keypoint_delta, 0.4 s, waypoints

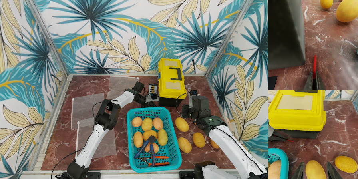R 311 712 448, 1 66 75, 100 0 -1, 38. L 159 882 560, 86 49 -16, -20 3 -98, 4. Camera 895, 1 78 63, 100 -2 0

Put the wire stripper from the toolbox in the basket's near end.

R500500500496500500505500500 L493501504499504494502504520
